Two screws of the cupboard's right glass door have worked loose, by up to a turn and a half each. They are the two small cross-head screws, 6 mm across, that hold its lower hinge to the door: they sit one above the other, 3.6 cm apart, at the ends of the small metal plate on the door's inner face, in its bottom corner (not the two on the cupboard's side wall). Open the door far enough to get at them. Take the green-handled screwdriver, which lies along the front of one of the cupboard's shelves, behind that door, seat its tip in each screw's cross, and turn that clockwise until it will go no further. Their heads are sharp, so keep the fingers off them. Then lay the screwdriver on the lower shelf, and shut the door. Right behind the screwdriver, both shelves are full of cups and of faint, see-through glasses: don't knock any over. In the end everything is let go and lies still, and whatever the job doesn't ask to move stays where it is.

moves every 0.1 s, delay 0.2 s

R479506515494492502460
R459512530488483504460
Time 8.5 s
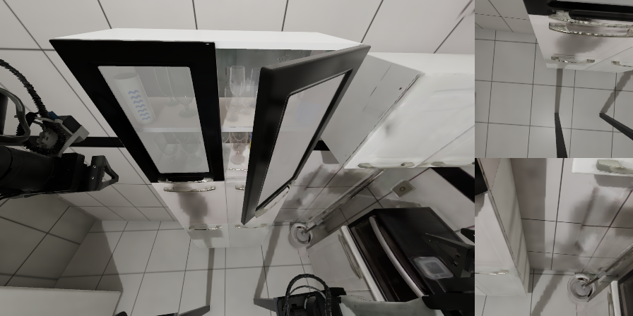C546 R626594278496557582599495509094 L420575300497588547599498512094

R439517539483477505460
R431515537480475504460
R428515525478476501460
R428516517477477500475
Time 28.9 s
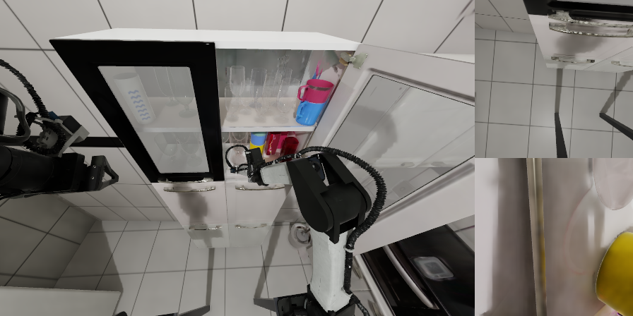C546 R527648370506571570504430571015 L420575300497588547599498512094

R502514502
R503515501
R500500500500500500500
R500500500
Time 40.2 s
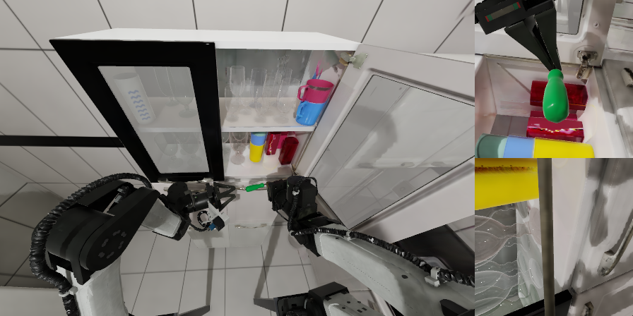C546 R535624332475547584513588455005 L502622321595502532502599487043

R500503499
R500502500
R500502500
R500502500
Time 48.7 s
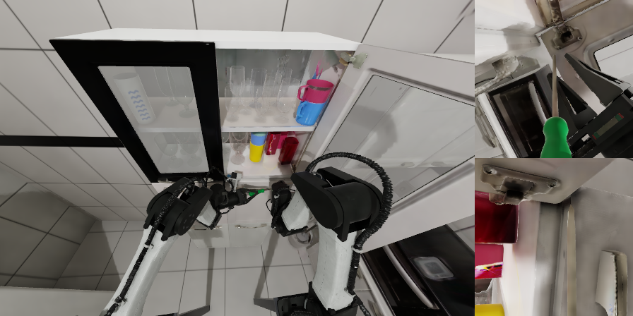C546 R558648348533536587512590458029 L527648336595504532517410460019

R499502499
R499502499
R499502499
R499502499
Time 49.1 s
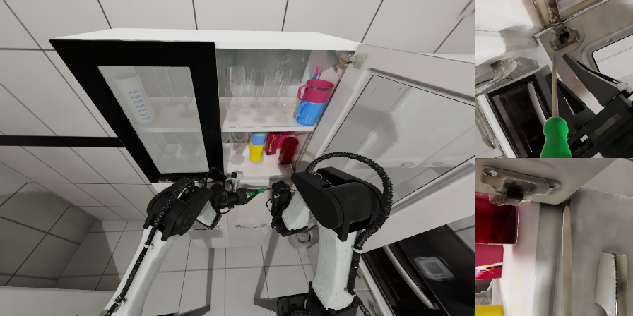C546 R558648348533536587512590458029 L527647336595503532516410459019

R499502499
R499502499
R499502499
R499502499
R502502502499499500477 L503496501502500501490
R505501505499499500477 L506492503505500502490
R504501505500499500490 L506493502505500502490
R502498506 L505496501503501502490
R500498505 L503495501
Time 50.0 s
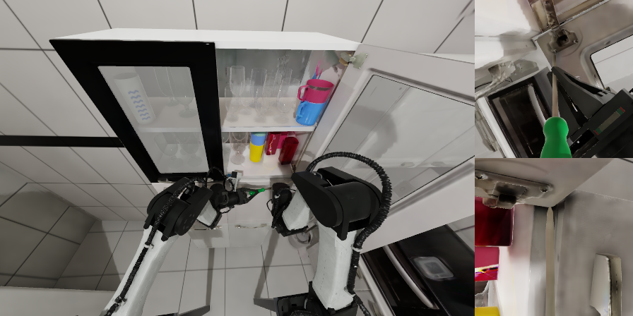C546 R559649348533537587512590457005 L528646337595502532517411458019

R499497506 L502495501
R499497506 L502495501
R499497506 L501495501
R499497505 L501495501
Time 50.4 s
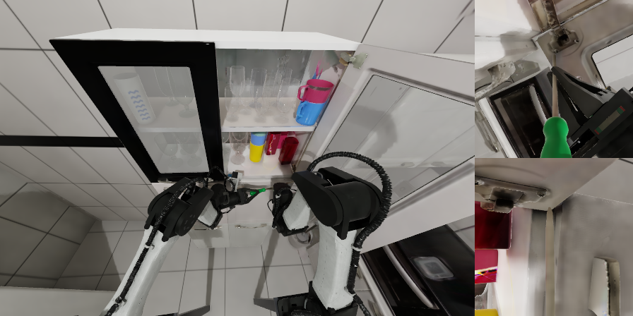C546 R560649348533537587512590457005 L528647337595503532517411457019

R498496504 L501495500
R498496503 L501495500
R498496503 L500495500
R498497503 L500495499
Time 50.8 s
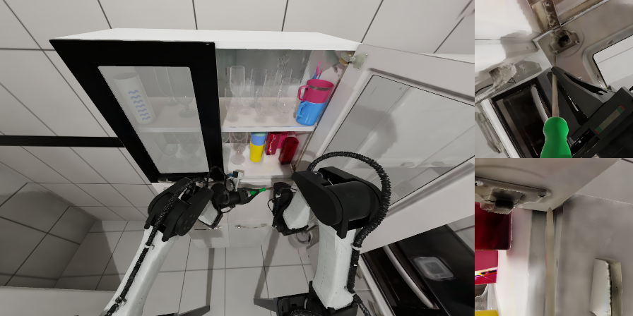C546 R560649348533537587512590457005 L528647337594503533518412456019

R498497502 L500496499
R499498501 L500496499
R499498500 L500497498
L500497498
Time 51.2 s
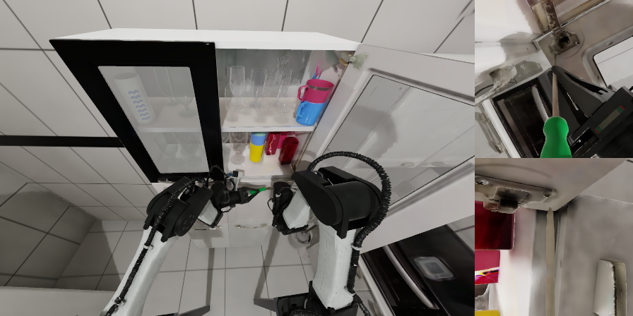C546 R560649349533537587512590458005 L528646338594503533519412456019

L500498498
L500498498
L500498498
L500498498
L500499498
L500499498
L500499498
L500499498
L500499498
L500499498
R501499497 L502498496
R503499494 L503497494
R503499494 L503497494
R502499494 L503497495
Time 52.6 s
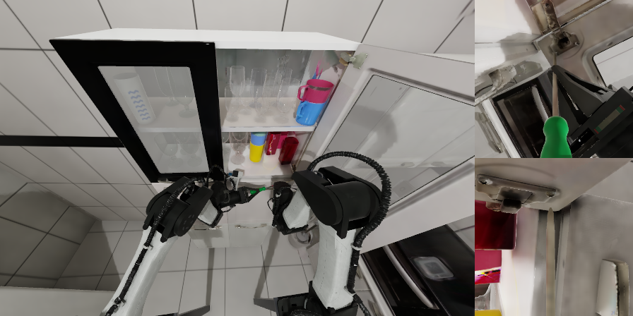C546 R559648349533536587513590458005 L528646338594504533519412456019

R503499496 L504498497
R503500496 L504498497
R503500496 L504498497
R503500496 L503498497
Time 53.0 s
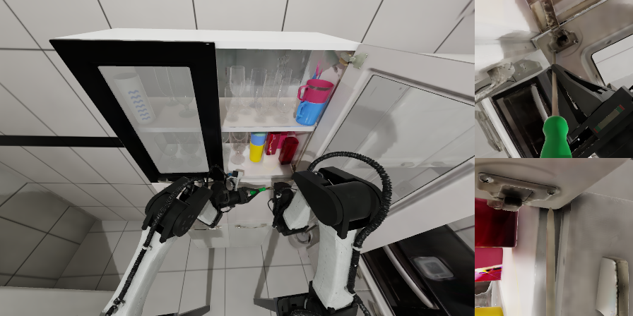C546 R559648349532536588513590458005 L528646337595504532519412456019

R502499497 L503498498
L502498499
L501498500
hold
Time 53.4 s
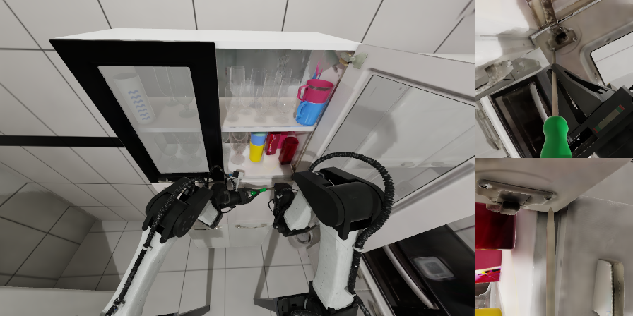C546 R560648348532536587513590458005 L529646336595504532518412456019

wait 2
L501500500502499500490
R500502499 L500501500
R502502500 L502501500
R504502500 L504501501
R504502501 L504501502
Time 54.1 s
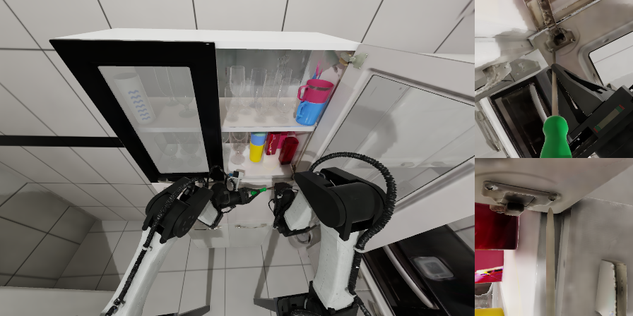C546 R560647348532536588513590458005 L529645336595503532518412456019

R504502501 L504501503
R503502501 L502501503
R502502501 L501501503
R502502501 L501501503
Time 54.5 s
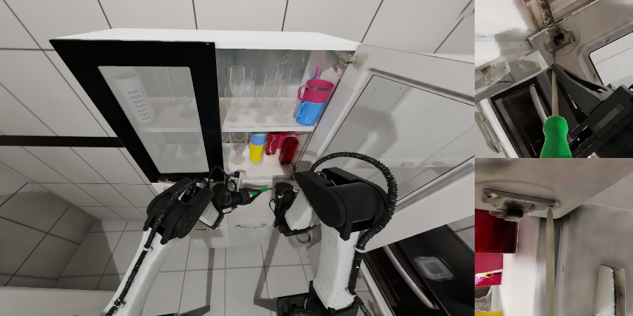C546 R561648348533536587513590458005 L530645336594503533519412456019

R501502501 L501501503
R501502501 L501501503
L501501503
L500501503
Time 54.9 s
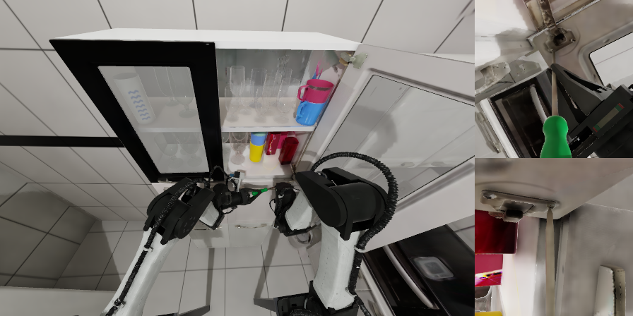C546 R561648348533536587513590458005 L530645336594503533519412456019

L500501503
L500501503
L500501503
L501501502
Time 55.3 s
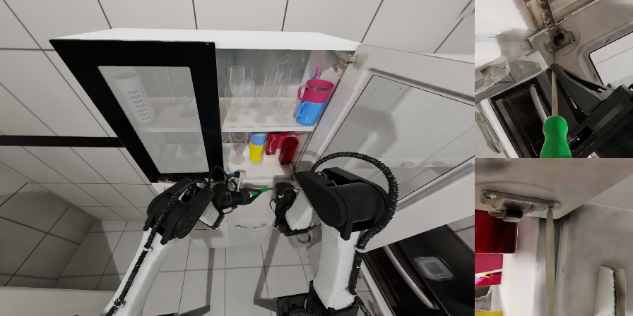C546 R561648348532536588513590458005 L530645336594504533519412456019

L501501502
L501501502
R501501499 L501501500
R501502498 L502502499
R501501498 L502502499
R501502498 L502502499
R501501498 L501502499
R501501498 L501502499
R501501498 L501502499
R501501498 L501502499
R501501498 L501502499
R501501498 L501501499
R501501498
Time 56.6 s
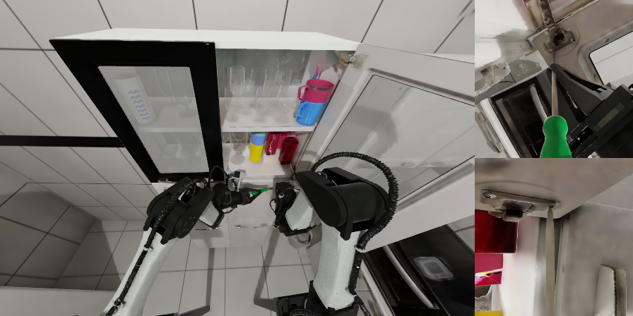C546 R561648348532536588513590458005 L530645336595503532519412455019

R501501498 L501501499
R501501498
R501501498
hold
hold
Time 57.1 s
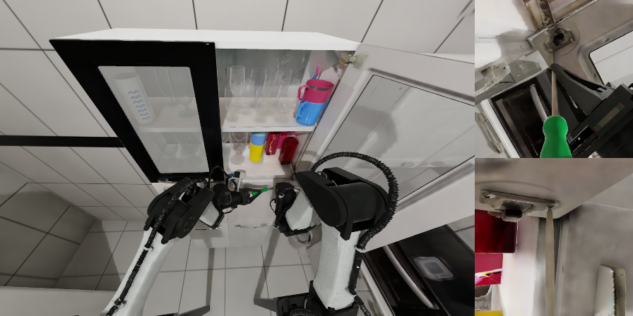C546 R561648348532536588513590458005 L530645336595503532518413455019

hold
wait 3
R499502502499500500517 L499501502501500501490
R498503504499501500517 L499502505503500501490
R498503508500501500510 L499502507504500502490
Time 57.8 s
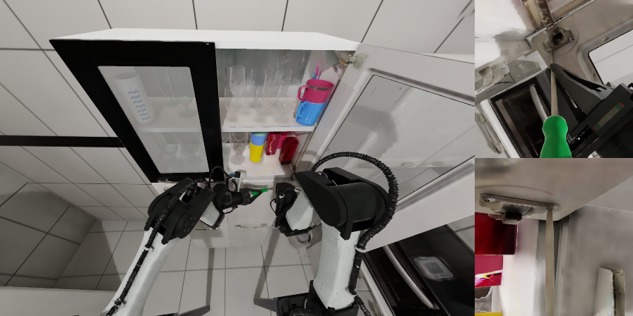C546 R562648348532536588512590458008 L531645336595503532518413454019

R499502508 L499502506519500507490
R498498509 L500502506534500512490
R498496509 L500501506545500516490
R498496508 L500501506552500518490
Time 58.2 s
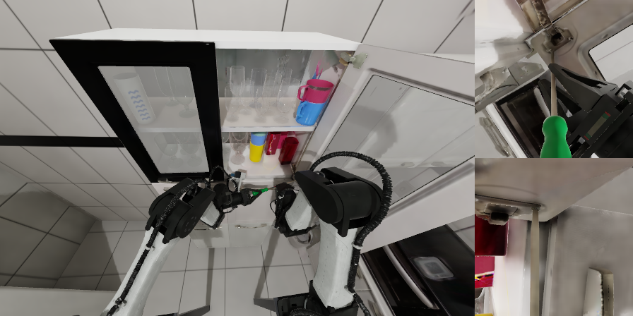C546 R562650348533538587513589457022 L531646336595502532521419445019

R498496508 L501500506555500519490
R498496508 L501499506557500520490
R498496508 L501499506558500520490
R498497505 L501498506558500520490
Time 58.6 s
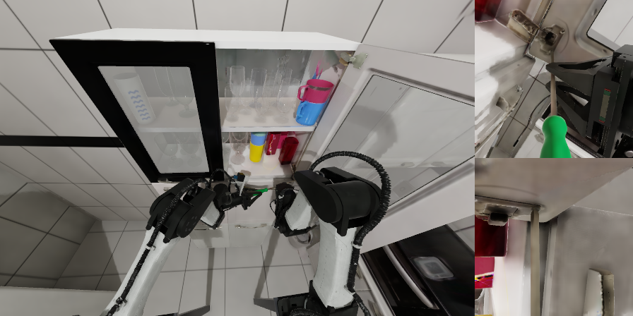C546 R562650348533537587513589457022 L531646336595503532530458414019

R498500502 L502499505558500520490
L502500504557500520490
L502500504557500520490
L502500504557500520490
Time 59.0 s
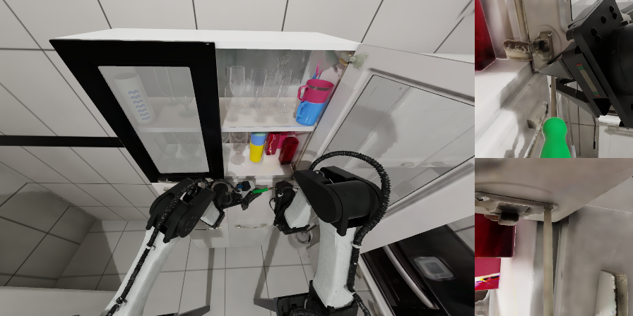C546 R562649350533536587513590458022 L531646337595502532531517407019

L502500504557500521490
L502500504557500521490
L501500504557500520490
L501500505557500520490
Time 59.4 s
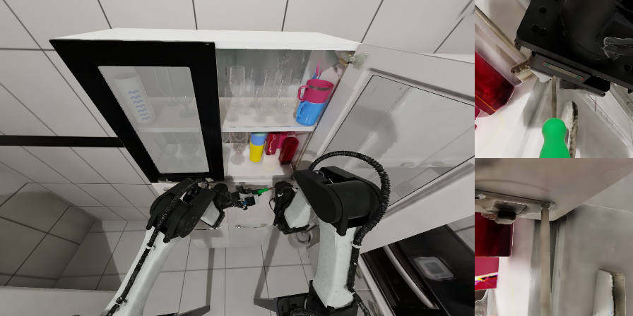C546 R562649350533537587513590457022 L531646336595502532521570432019

L501500505557500520490
L501500505557499520490
L501499505557499520490
L501499506557499520490
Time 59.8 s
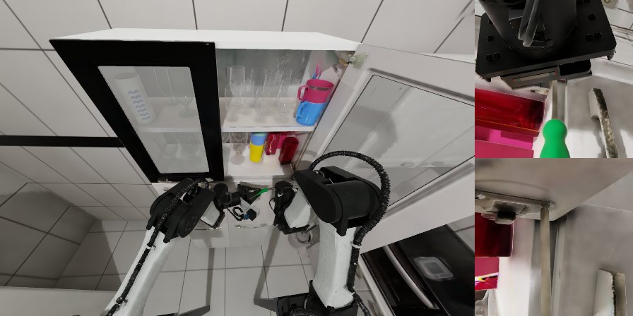C546 R561649350533537587512590458022 L531646336595502531504598481019

L501500506540499515490
L501499506524499509490
L501499506511499505490
L501499506504499503490
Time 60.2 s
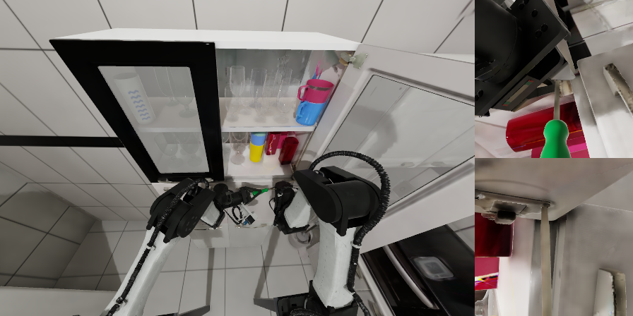C546 R561649350533537587512590458022 L531646336595502531488594531019

L501499506
L501499506
L501499506
L501499506
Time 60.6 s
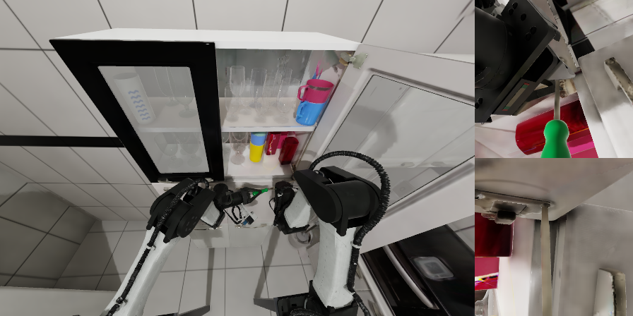C546 R561649350533537587512590458022 L531646336595502531485591538019

R500499500500500500478 L501499506497498500490
R500499500500500500478 L501499506497498500490
R500499500500500500494 L500499506497498500490
L501499506
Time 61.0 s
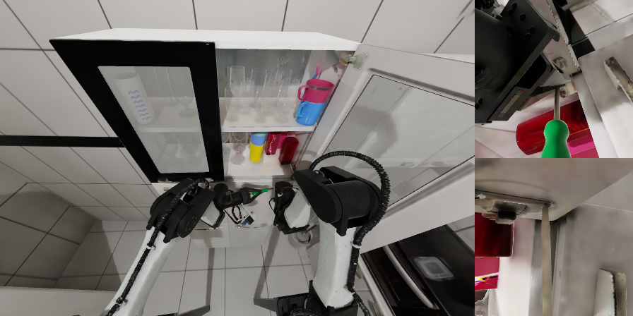C546 R561649350533536587512590458005 L531646336595502531485591539019

L501499506
L501499506
L501499506
L501499506
L501499506
L501499506
L501499505
L500499506
L501499506
L501499505
L501499506
L501499506
R501501500 L501499506498499501535
L501499506498499501535
L499502505497498501526
L491515503491497504500
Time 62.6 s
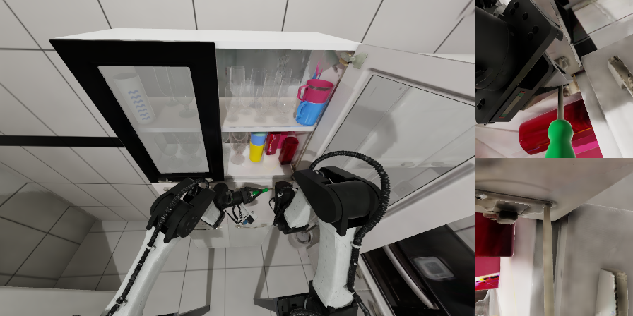C546 R561649350533536587512590458004 L533644336595500530487590542039

L488517503469497497500
L489517502448498490500
L491515501431499484500
L492514501423499481500
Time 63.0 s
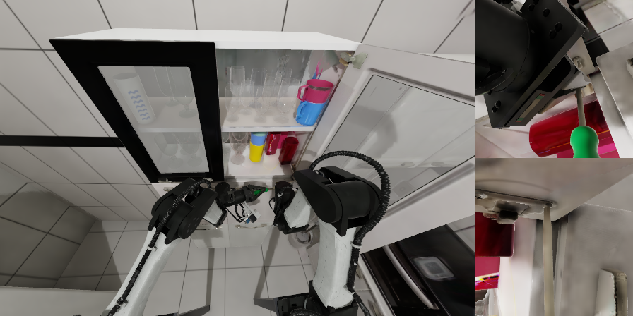C546 R561649350533536587513590458004 L534642336596498530491593536052

L491514501418499479500
L491514502415499478500
L491513502414499478500
L491513502414499478500
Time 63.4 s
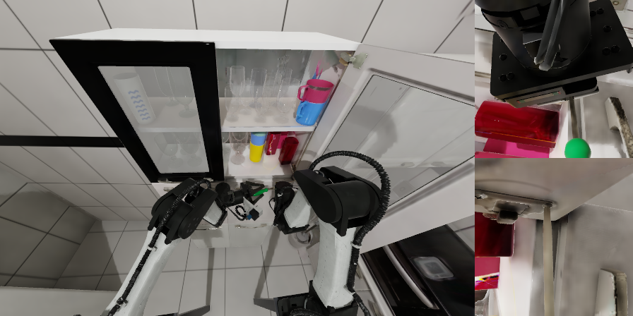C546 R561649350533536587513590458004 L534642336596498529510596473052

L491513502414499478500
L491513502414499478500
L491513502414499478500
L491513502413499478500
